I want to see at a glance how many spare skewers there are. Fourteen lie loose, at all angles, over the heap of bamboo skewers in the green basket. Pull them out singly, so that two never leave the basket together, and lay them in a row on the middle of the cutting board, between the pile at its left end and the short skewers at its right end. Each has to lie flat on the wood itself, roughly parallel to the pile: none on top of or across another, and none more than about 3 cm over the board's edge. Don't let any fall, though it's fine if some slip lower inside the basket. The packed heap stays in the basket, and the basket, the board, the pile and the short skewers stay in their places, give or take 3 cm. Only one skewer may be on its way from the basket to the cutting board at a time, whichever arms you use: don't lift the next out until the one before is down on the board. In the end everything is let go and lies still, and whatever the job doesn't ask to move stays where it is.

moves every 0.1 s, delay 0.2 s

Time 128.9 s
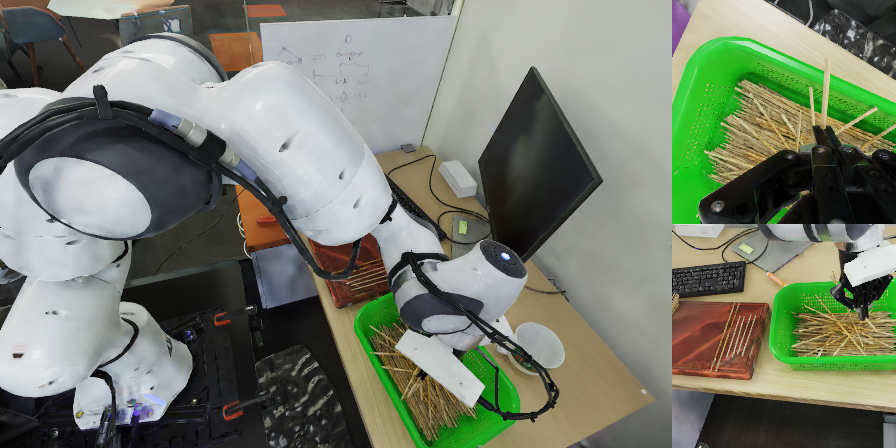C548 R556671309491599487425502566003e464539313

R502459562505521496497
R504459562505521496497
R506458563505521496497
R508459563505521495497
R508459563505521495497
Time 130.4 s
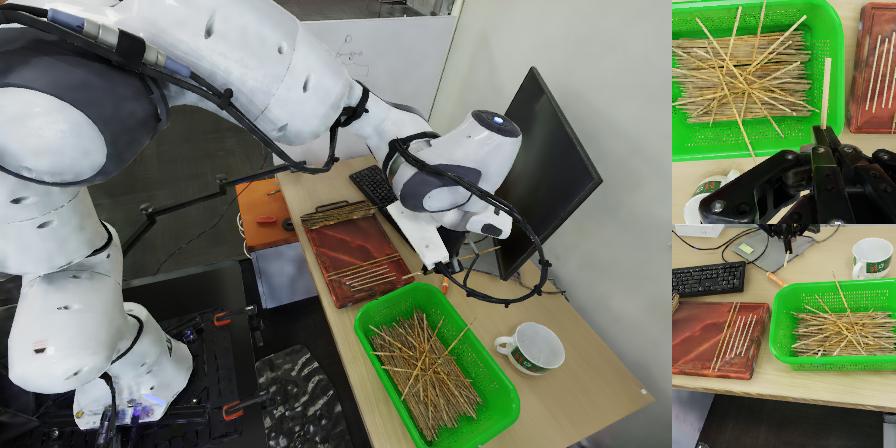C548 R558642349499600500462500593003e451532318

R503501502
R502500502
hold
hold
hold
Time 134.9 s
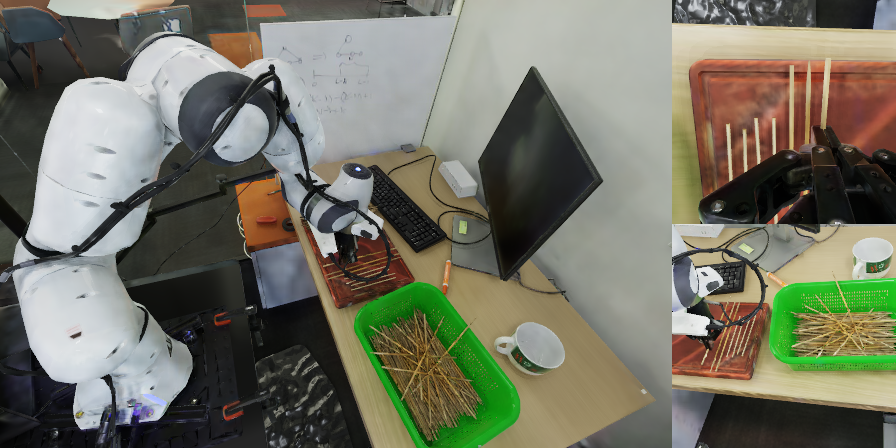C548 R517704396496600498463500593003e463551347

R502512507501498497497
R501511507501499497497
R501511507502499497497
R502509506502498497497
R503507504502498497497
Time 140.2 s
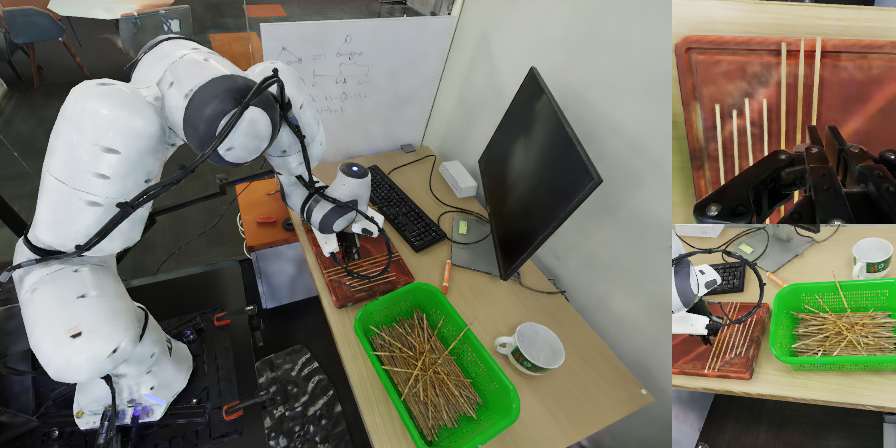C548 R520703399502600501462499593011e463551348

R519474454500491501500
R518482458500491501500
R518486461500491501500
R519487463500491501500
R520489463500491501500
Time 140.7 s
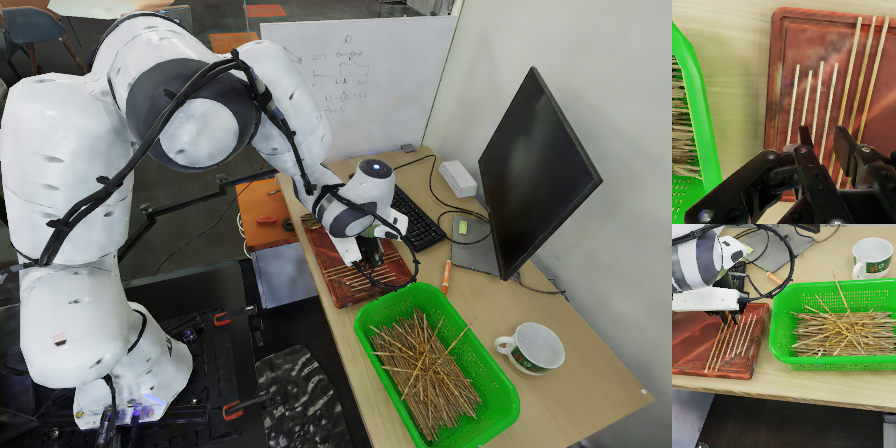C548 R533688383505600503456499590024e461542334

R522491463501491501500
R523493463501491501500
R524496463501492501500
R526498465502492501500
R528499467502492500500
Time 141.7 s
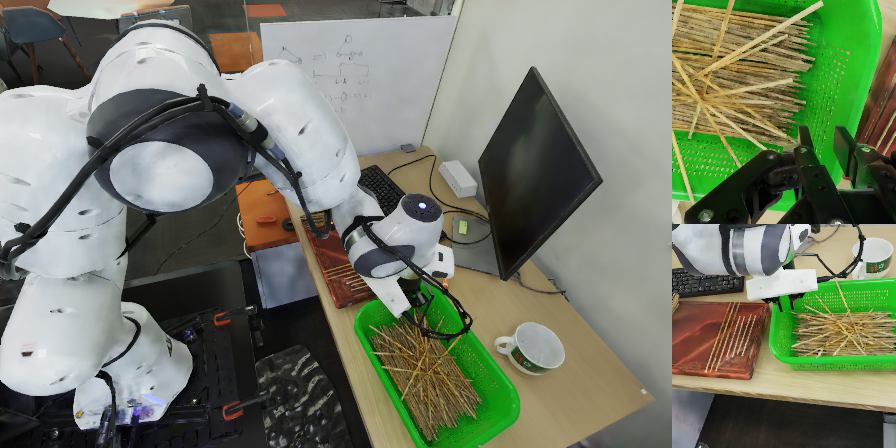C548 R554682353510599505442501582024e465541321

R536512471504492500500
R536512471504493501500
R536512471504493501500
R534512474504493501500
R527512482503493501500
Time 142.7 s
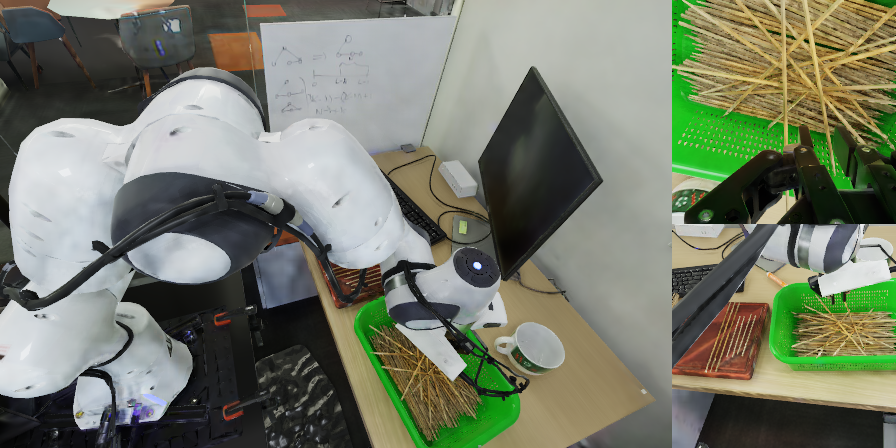C548 R573685329514599508434503575024e475548310

R513515498503497502500
R512513499503497502500
R511513499503497502500
R511512499503497502500
R509512500503497502500
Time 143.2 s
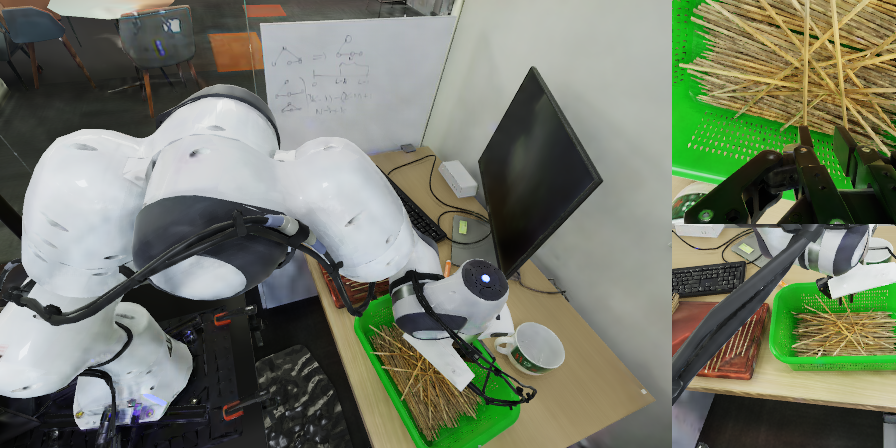C548 R577688327514599509433503574024e478551308

R507510502503497502500
R506509503503497503500
R505508504503497503500
R504507505503498502500
R504507505503498502500
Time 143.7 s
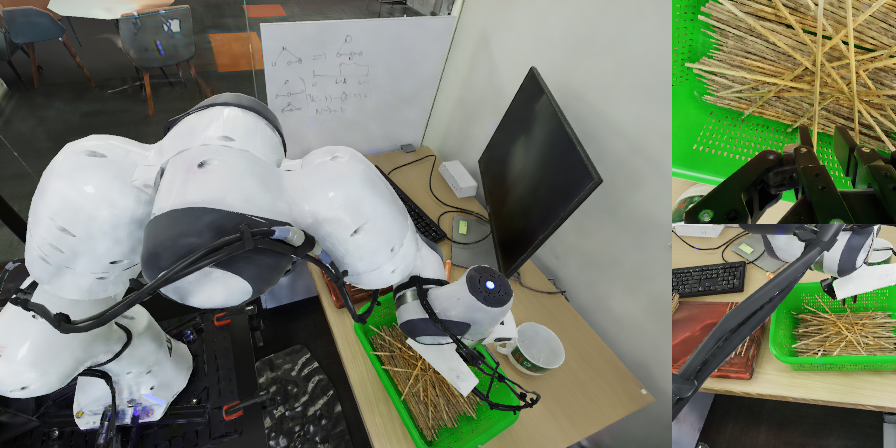C548 R579689325514599509432503573024e480553307

R503508504503498502500
R503507503502498502500
R503505501
R502503501
hold
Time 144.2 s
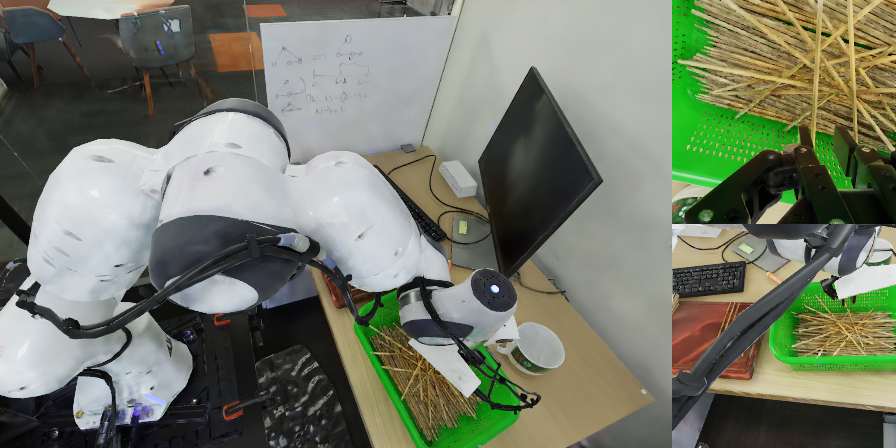C548 R579690326512599511431500573024e481554307

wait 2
R499498500
R499498499
R499498499
R499499499
R498499499
R498499499
R498499499
R498499499
R498499499
R498499499
R498499499
R498499499
R498499499
R499504500
R499508501
R500511501
R501512501
R503514502
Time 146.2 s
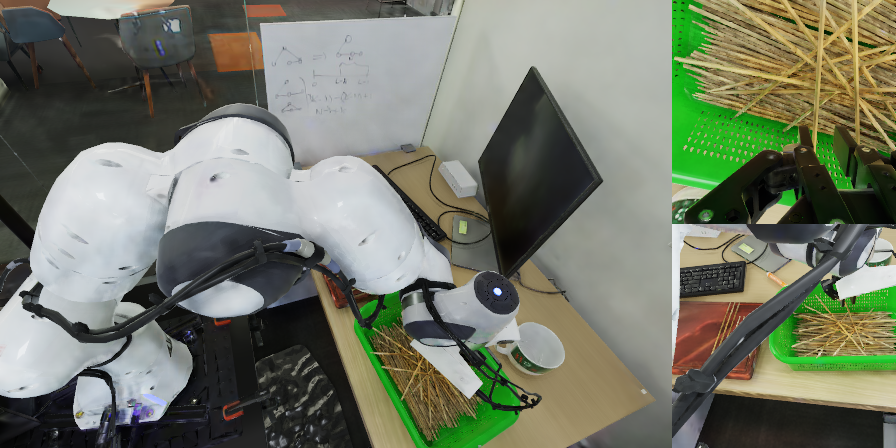C548 R580692326511599512431499572024e482555307

R504516502
R505517502
R507517502
R508515502
R510513502
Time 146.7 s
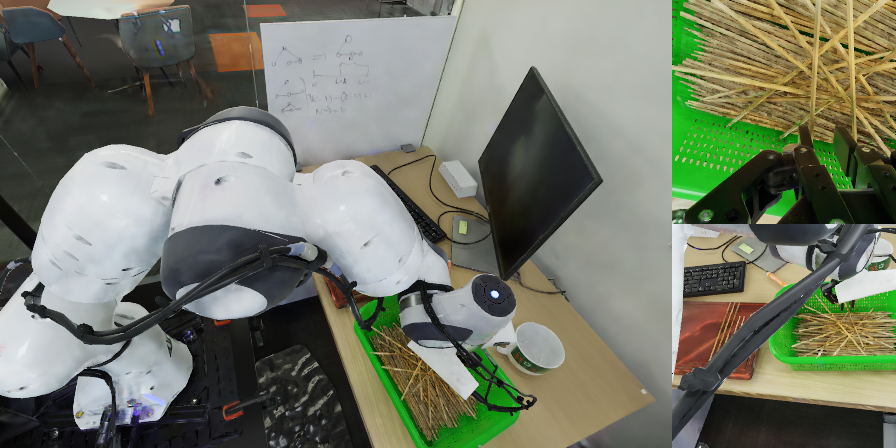C548 R578694327510599512431498572024e482556307

R511510502
R512509502
R513508502
R513508502
R511508502
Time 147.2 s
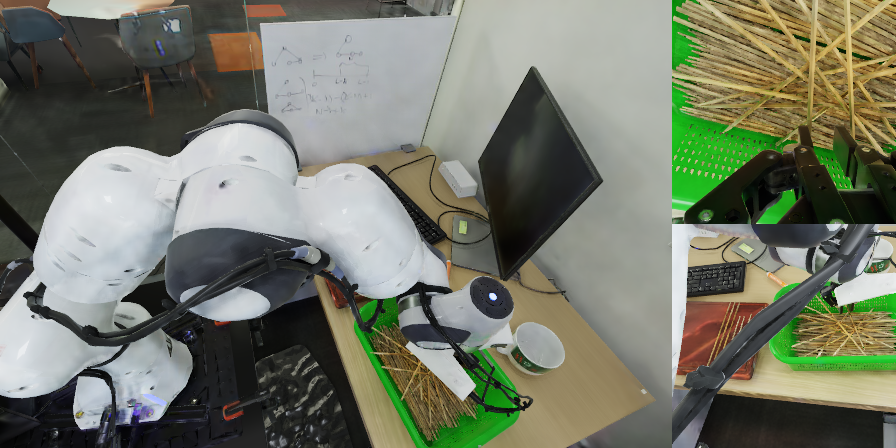C548 R577696327509599512431498572024e483557307

R508507502
R505504501
R502501500
hold
R499497499
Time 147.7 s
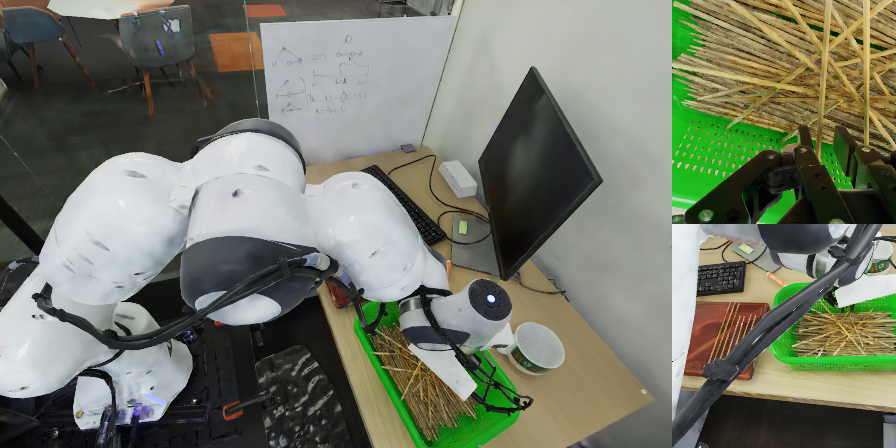C548 R580698327511599512431499572024e485559307

R498497499
R498498499
R498498499
R498498499
R498498500
R498498500
R498498500
R498498500
R498498500
R497498500
R497499500
R497499500
R497500500
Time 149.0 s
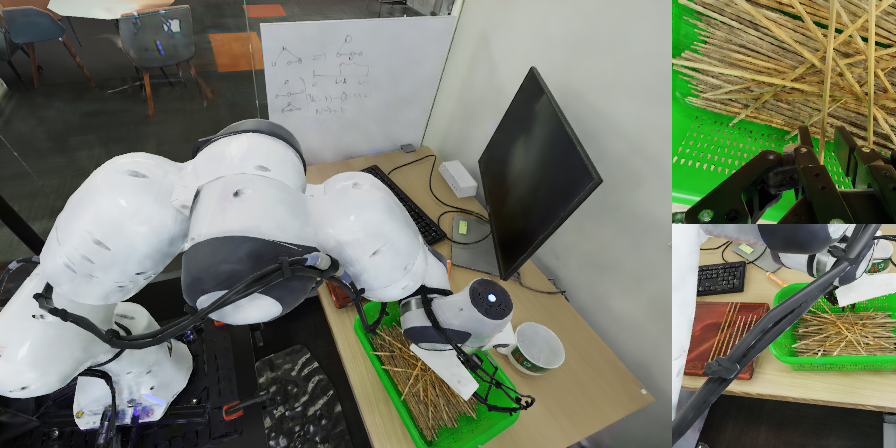C548 R581698327512599512431500572024e485560308

R497500500
R497500500
R498500500
hold
R499499500500500500476
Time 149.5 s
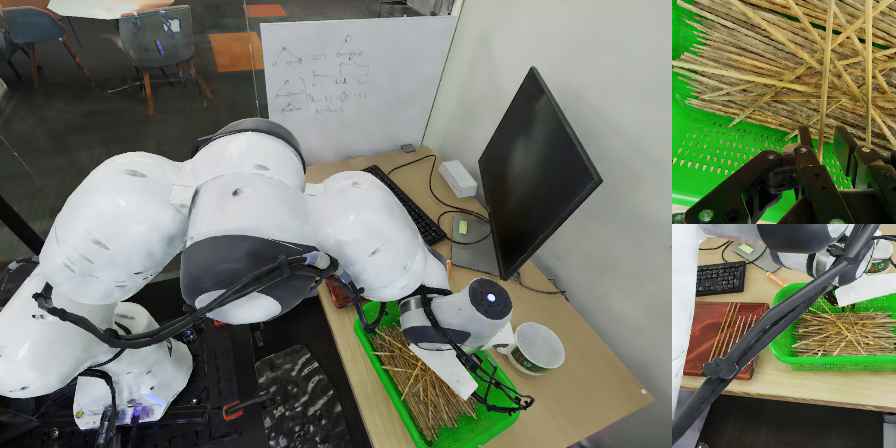C548 R581698327512599512431500572024e485559308

R500500500500500500476
R500500500500500500479
R500500500500500500488
hold
hold
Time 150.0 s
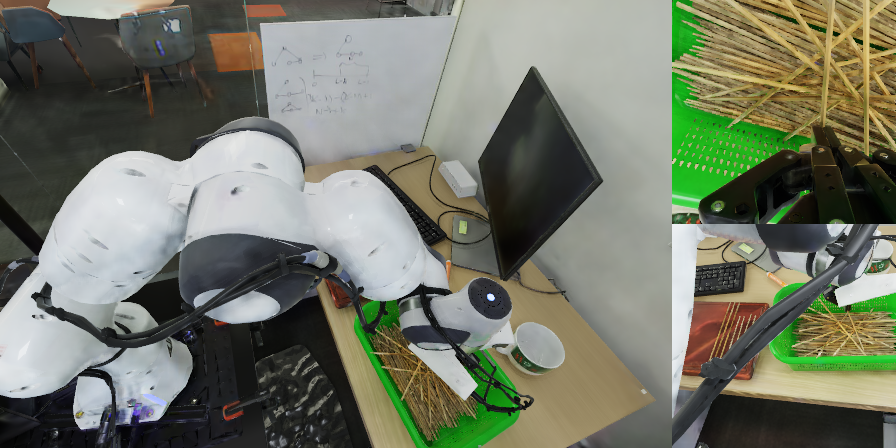C548 R580698327512599512431500572003e485559308

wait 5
R500494500
R500488500
R497469503500502501497
R493453506499504502497
R484442514498507504497
R476437521497510505497
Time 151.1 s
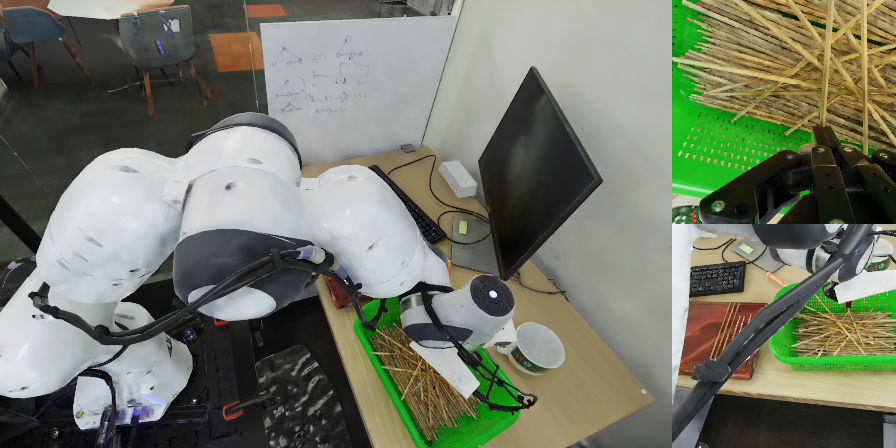C548 R581694327512599511432500573003e483557308

R470438525497512506497
R466441527496512506497
R466444526496513506497
R466445524496513506497
R468446523497513506497
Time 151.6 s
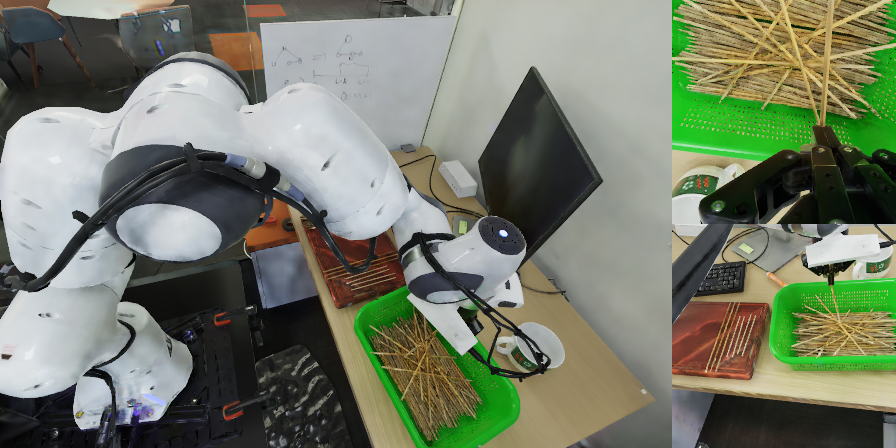C548 R574671336508599507442499581003e471544313

R469446523497513506497
R470446523497513505497
R470446524496513505497
R479463517497509504497
R488479509499505502497
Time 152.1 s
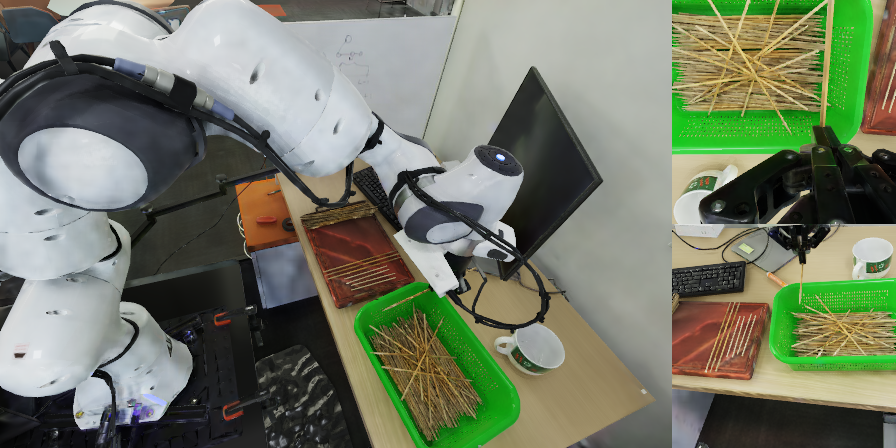C548 R563650347502600502457499590003e457535316

R496494502
R500503498
R501505498
R501504500
R502502502
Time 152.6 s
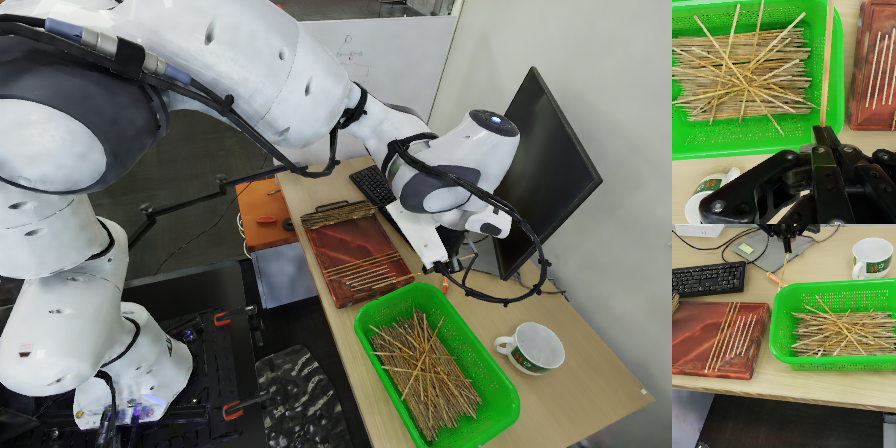C548 R558642349500600500463500593003e451532316

R502502503
R502502503
R502502503
R503501503
R503500502
R503499502
R503498502
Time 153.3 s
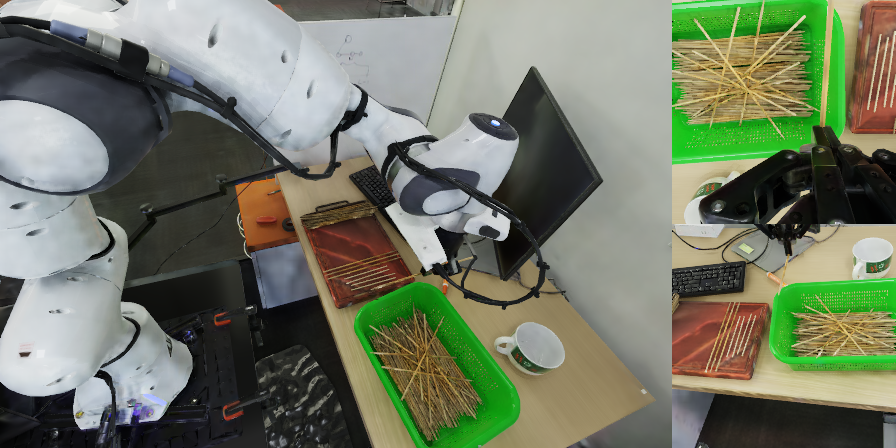C548 R558643349499600500463500593003e452532317

R502499502
hold
hold
hold
hold
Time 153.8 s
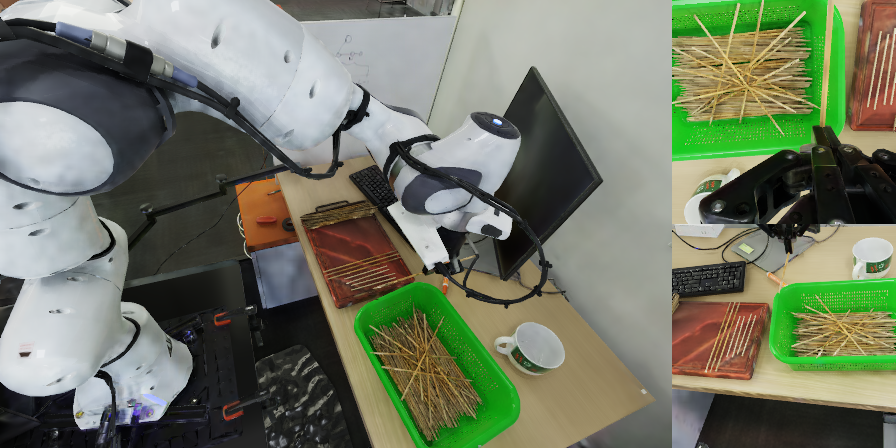C548 R559643350500600500463500593003e452532317

hold
hold
hold
hold
R495508510
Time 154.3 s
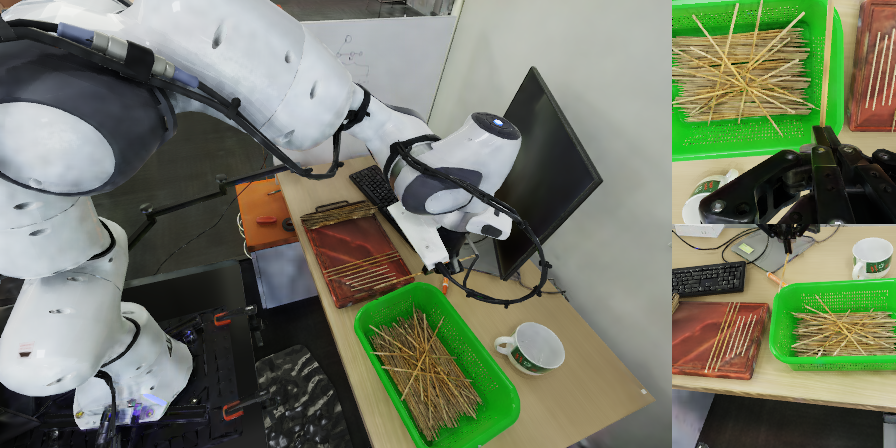C548 R559643350499600500462499593003e452532317

R490517521
R485526531
R487524528
R487527530
R487527530500503498497
R486530532500503497497
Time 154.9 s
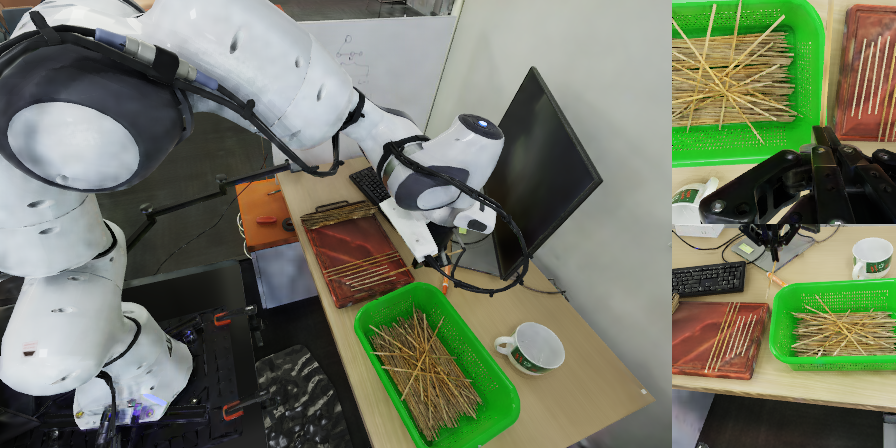C548 R555649358497600500460498592003e454534319

R489525526500503497497
R488526526499503497497
R488526527499503496497
R487529530499503496497
R489524524499502496497
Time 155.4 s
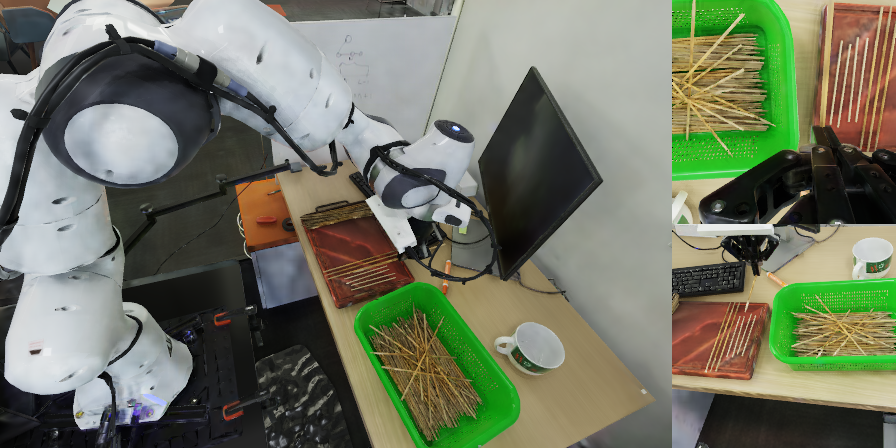C548 R549658369495600501460498592003e457536323

R489525525499502496497
R489526526499502496497
R488529529499502496497
R490524523499502496497
R490526525499502496497
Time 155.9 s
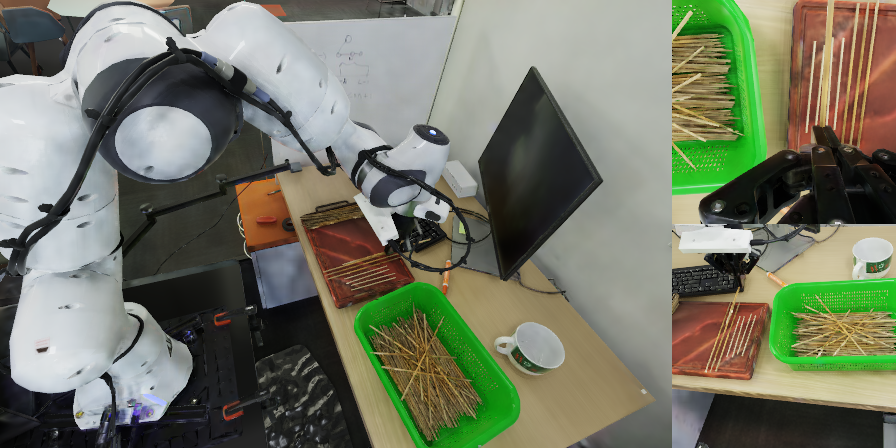C548 R544666380495600501461497592003e459539328

R490527526499502495497
R490530529499502495497
R492525525499502496497
R492528525499502496497
R494530526500502496497
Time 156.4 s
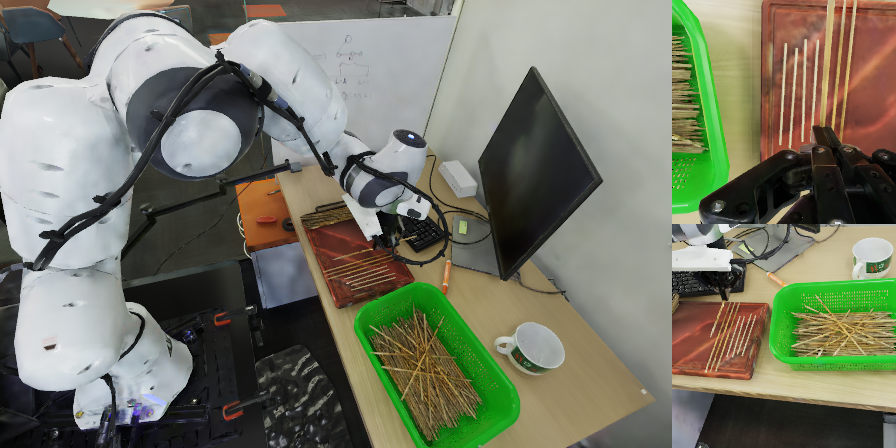C548 R538676390495600500461498592003e462542333

R494534529500502496497
R497529524500502496497
R498533523500501496497
R499536522500501496497
R499539522500502496497
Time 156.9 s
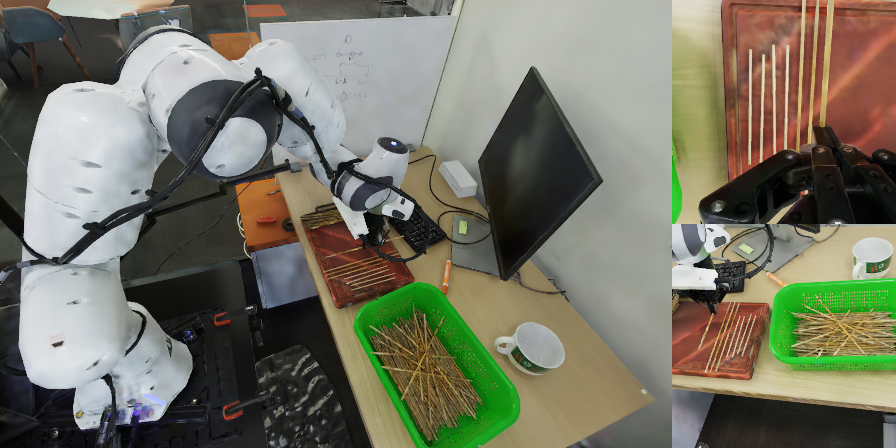C548 R533687399495600500461498592003e466548339

R500534519500502496497
R502532514500502496497
R505528510500502495497
R507525506500502495497
R507522505500501495497
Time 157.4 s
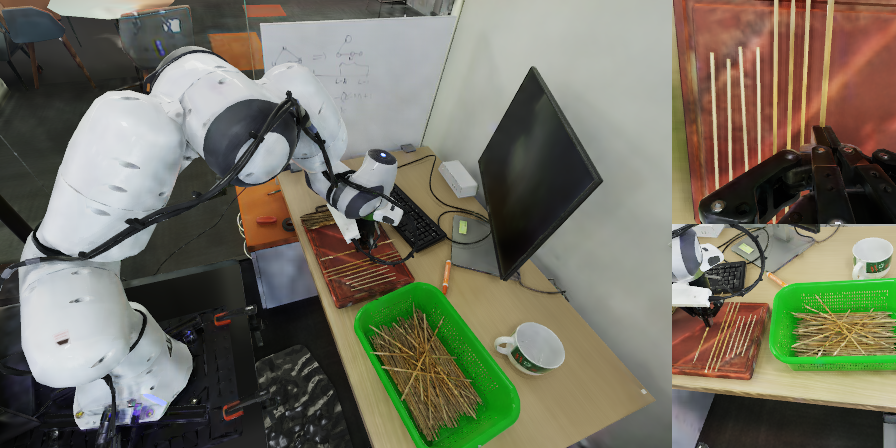C548 R530699405495600500461498592003e470555345

R506518505500501496497
R506515505500501496497
R506512505500501496497
R506511505501501495497
R505510504501502495497
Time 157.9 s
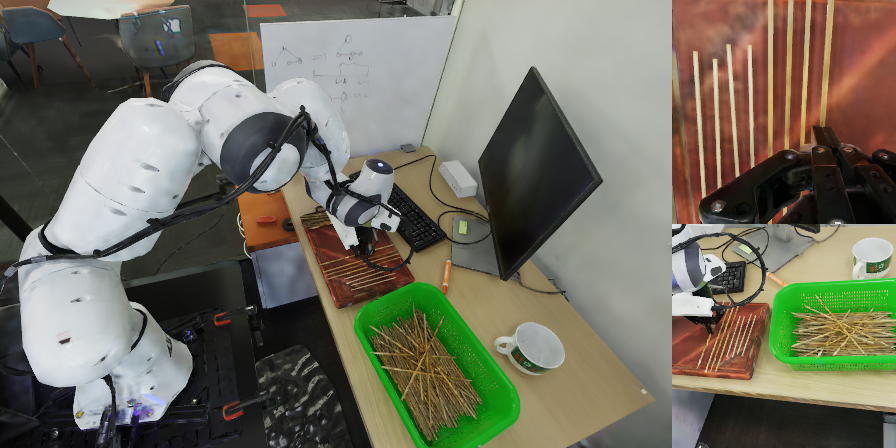C548 R530707406495600499461499592003e472560348

R504511504500502496497
R504508503500502496497
R505505504500501496497
R505503503500501496497
R505501503500501496497
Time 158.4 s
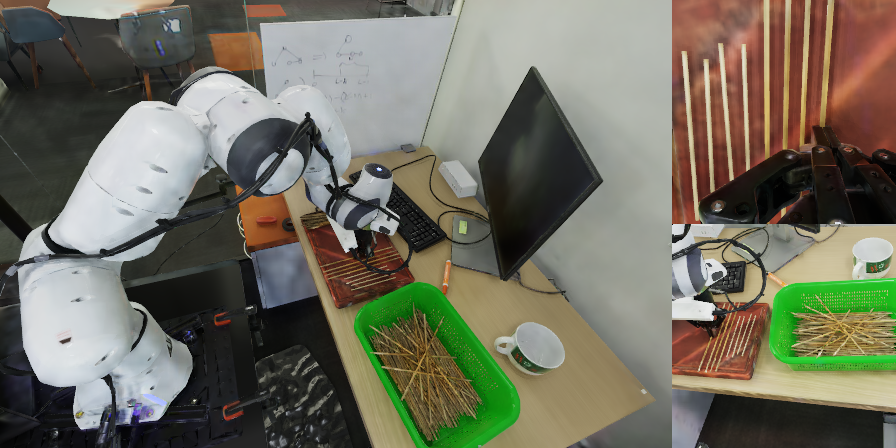C548 R530710407495600500461498592003e473563349

R505501502500501496497
R505500502500501496497
R503501502501501496497
hold
hold
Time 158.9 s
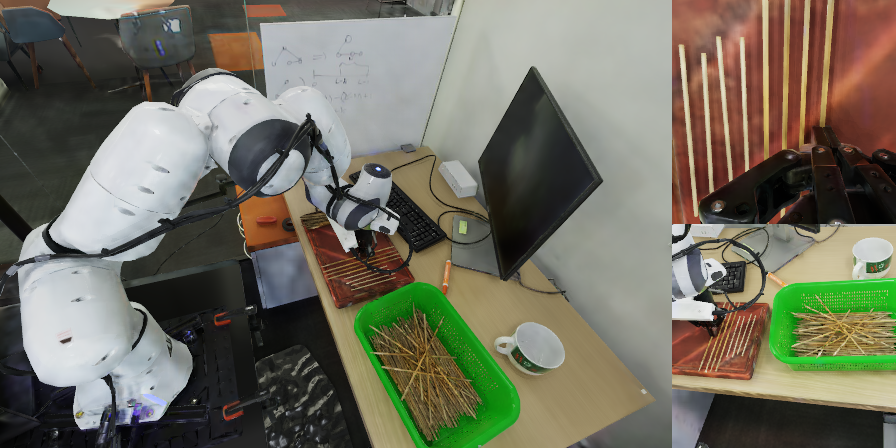C548 R531710407497600500461499592003e473563349

R498500498
R498499497
R498498497
R498498498
R498497498
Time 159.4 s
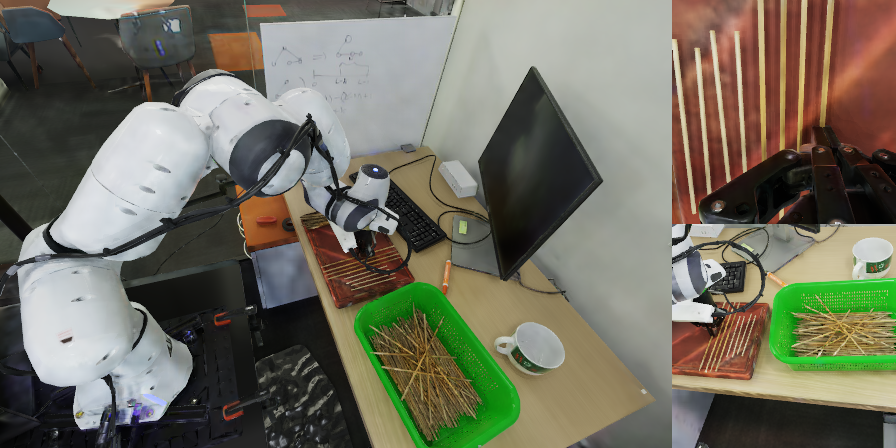C548 R532711408499600500462499593003e473564350

R499497499
R499497499
R499496499
R499497499
R499497499
R499498499
hold
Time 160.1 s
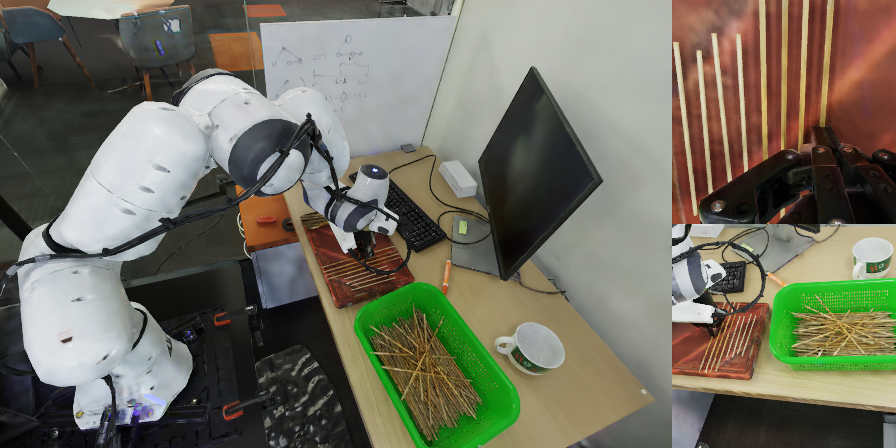C548 R532711408499600500462499593003e473563350

hold
hold
hold
hold
R501500500500500501514
R501500500500500501506
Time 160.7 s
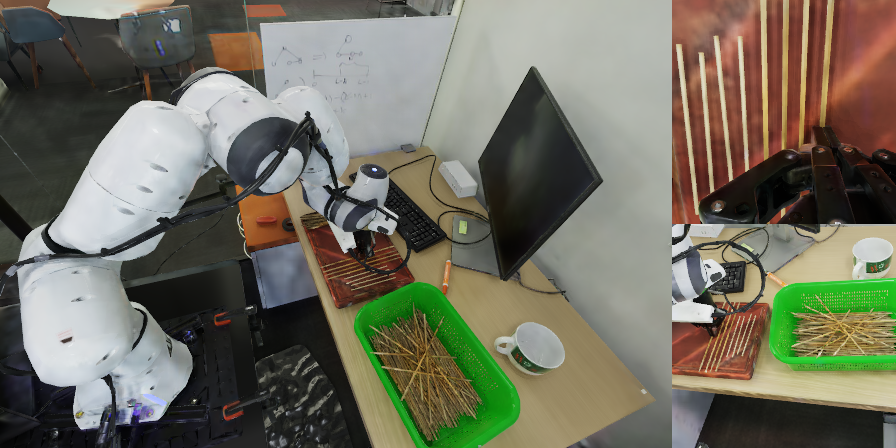C548 R531710407499600500462499592003e473563349

R501500500500500501505
R500500501
R500500501
hold
hold
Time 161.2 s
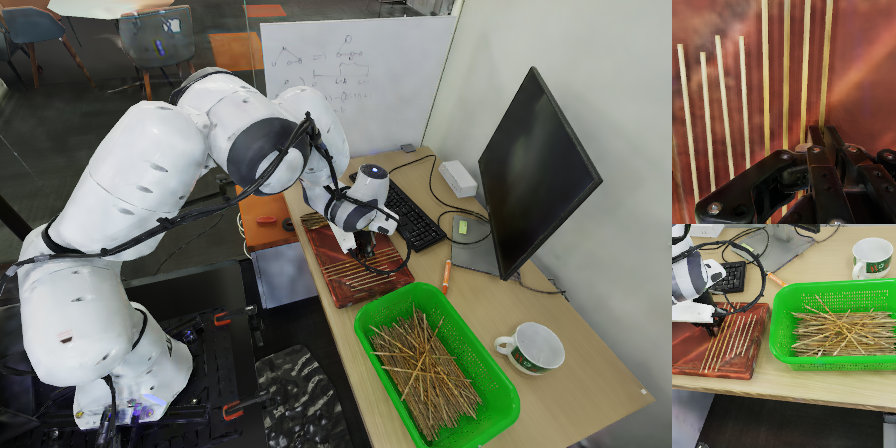C548 R531710407499600500462499593009e473563349

hold
hold
hold
hold
hold
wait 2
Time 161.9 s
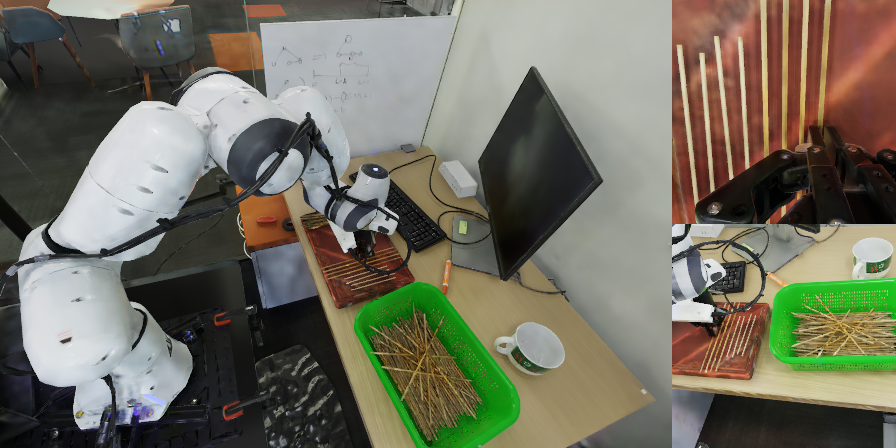C548 R531710407499600500462499593009e473563349

hold
hold
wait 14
R503477498500498499500
R504454495500497500500
R515441479499492500516
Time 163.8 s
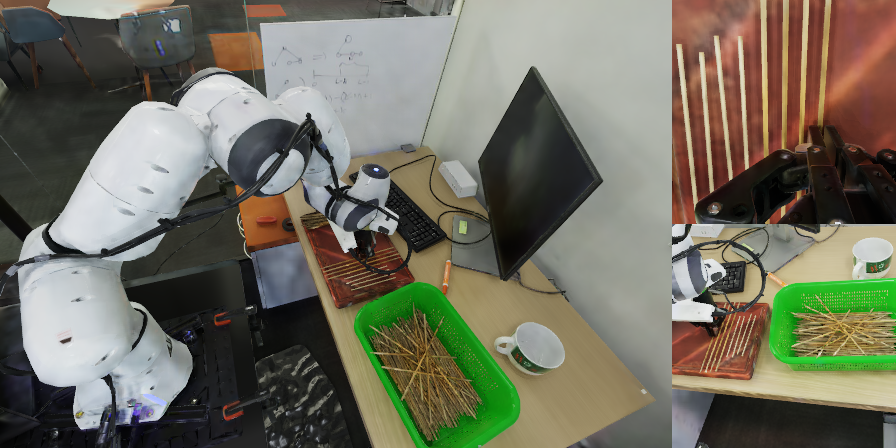C548 R531710407498600500462499592009e473562349

R523434462499488500516
R526444452499488500513
R524458449499489501500
R518471451499489501500
R508482465499492501500
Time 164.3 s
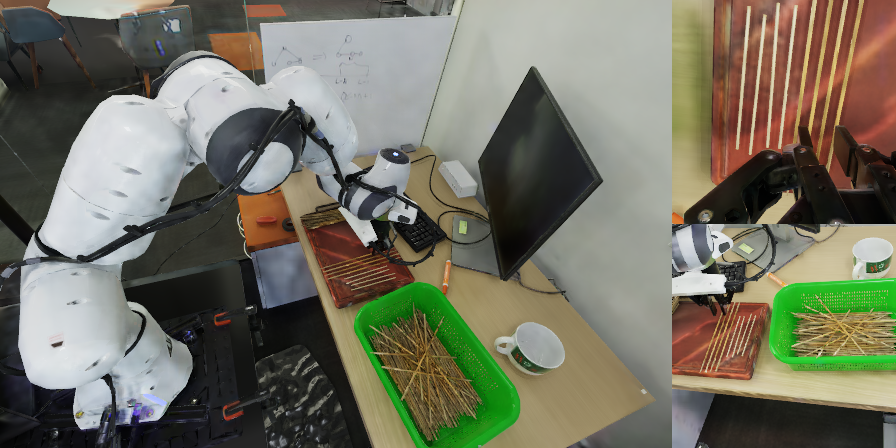C548 R542694400499600500452499588024e472555342

R507486468499492501500
R509487468499491501500
R514485463499490501500
R512486468499492500500
R516487467499492500500
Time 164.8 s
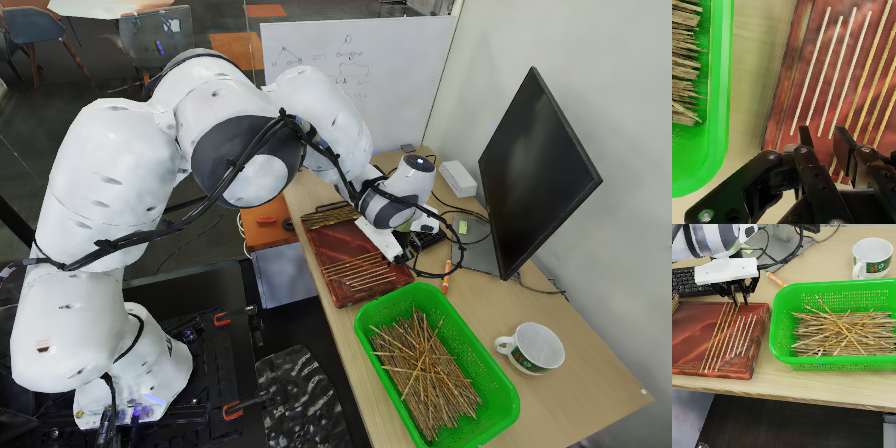C548 R550689387498600499442499581024e473552334

R518490466499492500500
R522491464499491501500
R518493470499492500500
R520496470499492500500
R521501469499491500500
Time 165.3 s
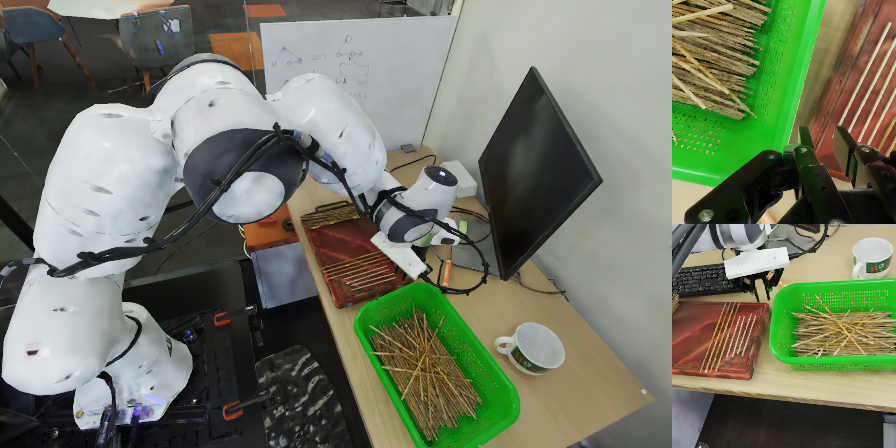C548 R558686374497600499434499575024e475552328

R525504466499490501500
R521505472499492500500
R524507471499492500500
R525508470498491500500
R527508468498491500500
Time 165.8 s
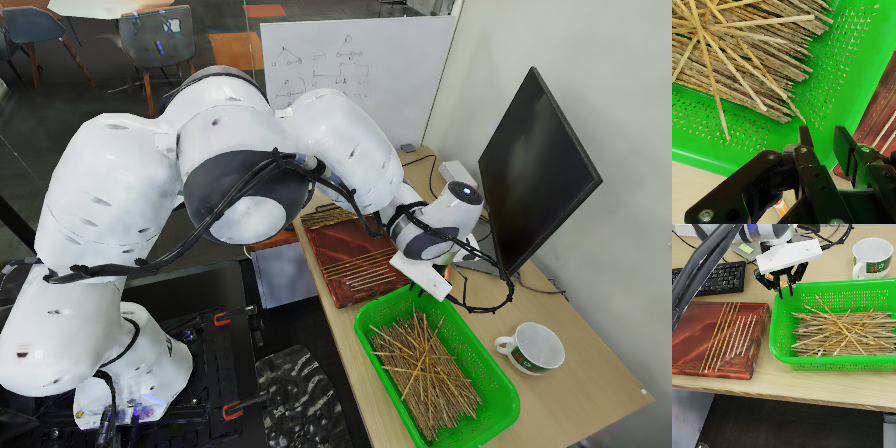C548 R566686362497600499426499568024e478553323

R524507472498492500500
R522510475498494500500
R518512480498495500500
R515513484497495499500
R513512486497496499500
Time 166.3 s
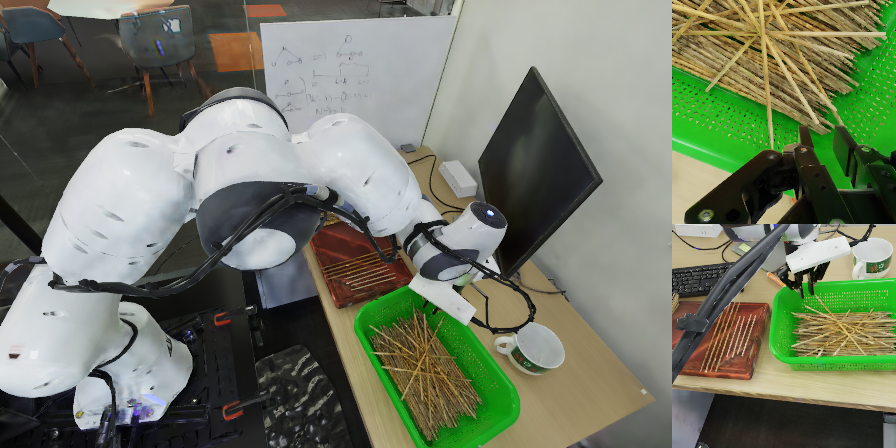C548 R574689351496600499421498561024e482557320

R512510488497496499500
R511507488497497499500
R511506488497497499500
R510505488497497499500
R509505488497498499500
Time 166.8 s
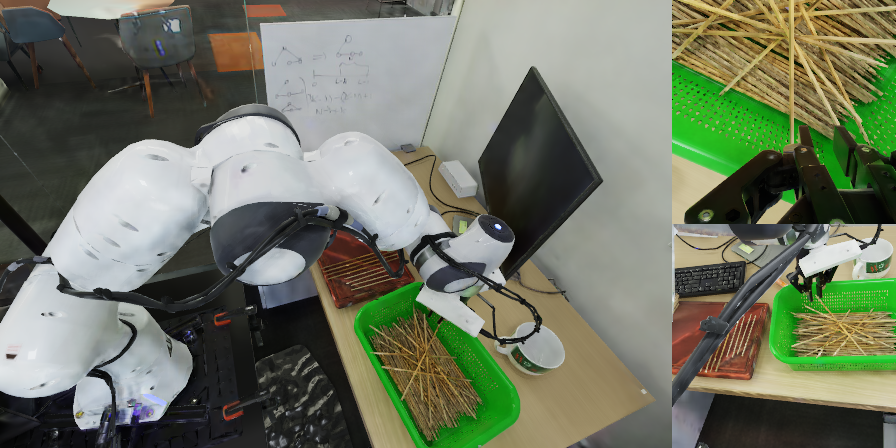C548 R577693348496600499419497558024e485561318

R508506489497498499500
R507504491497498499500
R505502493497498499500
R504501494497498499500
R504500495497499499500
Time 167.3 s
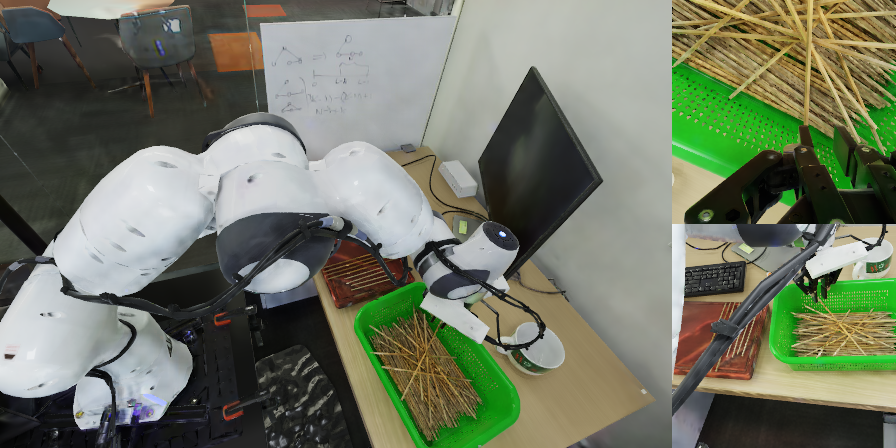C548 R579695346496600499418497557024e487563317

R503499495497499499500
R503499495497499499500
R502500495
R502500497
R501500498
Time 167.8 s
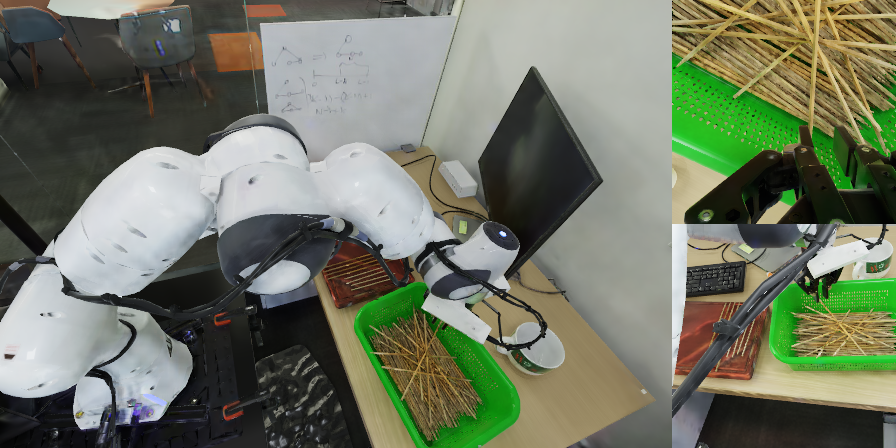C548 R579695345496600498417498555024e487564317

hold
hold
hold
hold
R500506500
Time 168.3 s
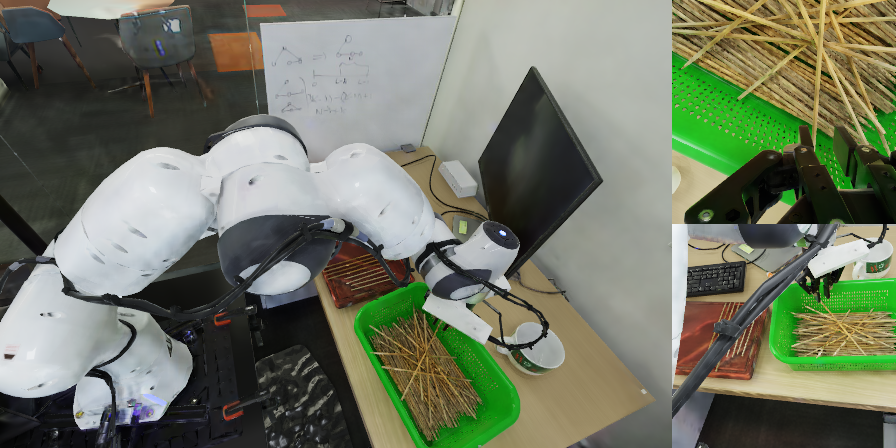C548 R580695344497600497417499556024e487564317

R500510500
R500514499
R501513500
R503512500
R504510501
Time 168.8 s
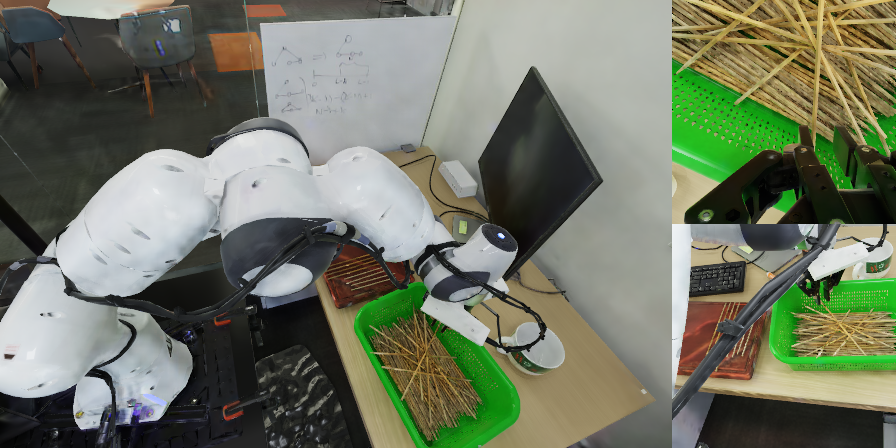C548 R579697344496600496417498556024e488565317

R504510501
R504507501
R505507502
R505506502
R506505502500500497500
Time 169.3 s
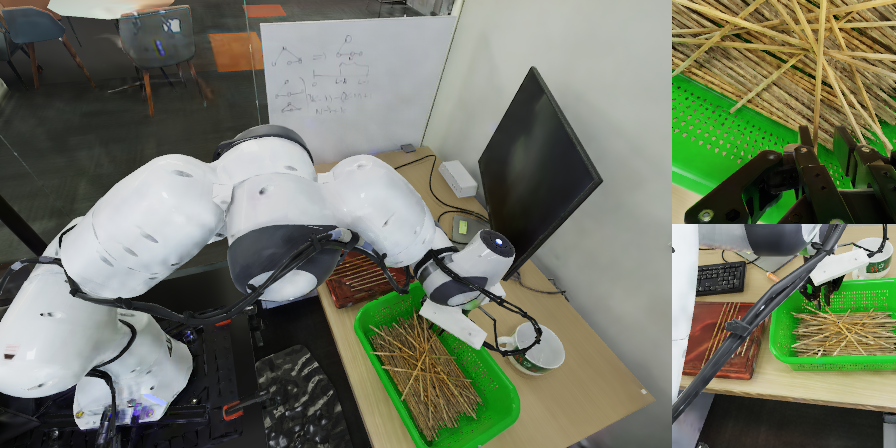C548 R578700343494600496417498556024e489567317

R506503502500500497500
R506502502500500497500
R505501503501500497500
R505501503501500497500
R503502502
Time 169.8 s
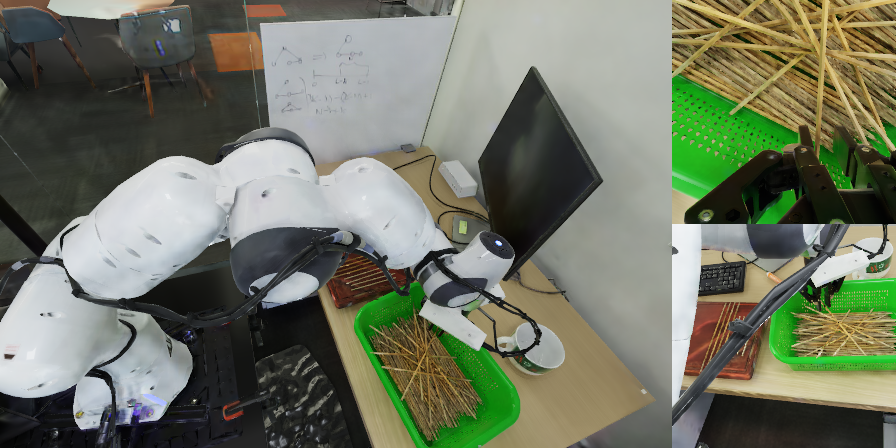C548 R579702343494600496418498557024e489568317

R501502502
hold
hold
R498499500
R498499499
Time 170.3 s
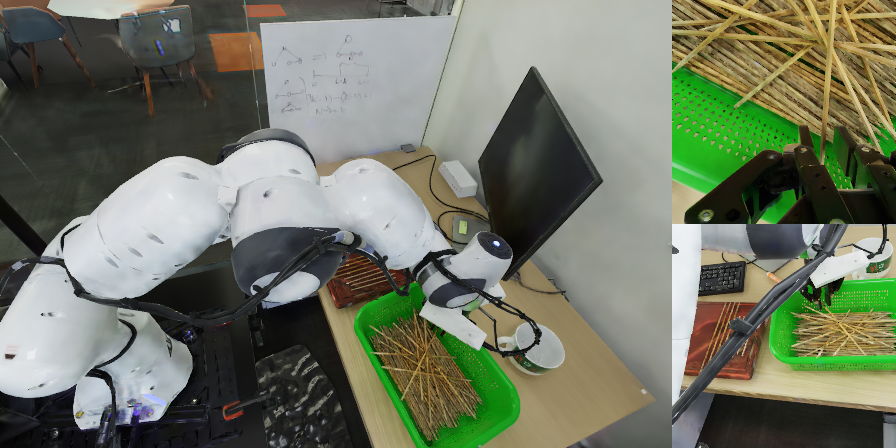C548 R580702344497600496417500556024e489568318

R498499499
R498499500
R497499500
R498499501
R498498501
R498498501
R499498500
R499498500
R499498500
R499498500
R499498500
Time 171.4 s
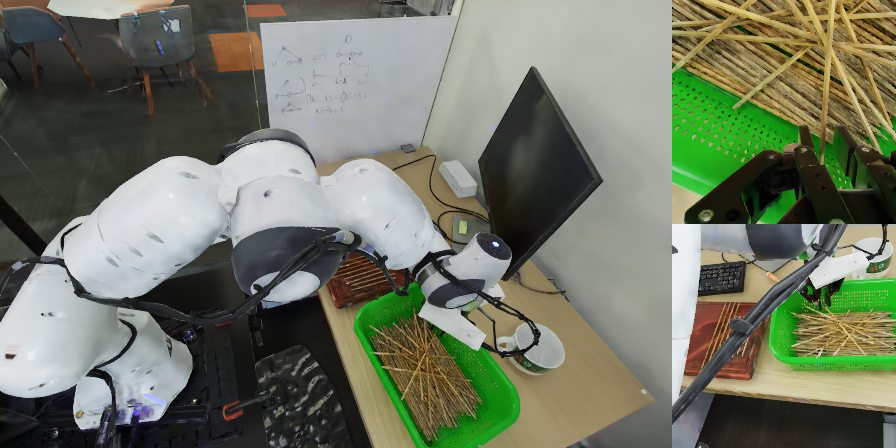C548 R580703344497600496418499557024e489568318

R499498500
hold
hold
hold
hold
R500500500500499500476
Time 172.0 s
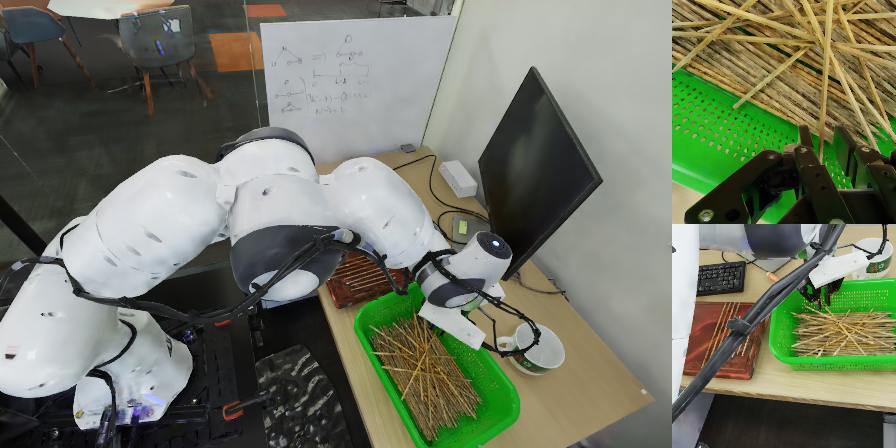C548 R580702344497600497418499557024e489568318

R500500500500499500476
R500500500500499500479
R500500500500499500488
hold
hold
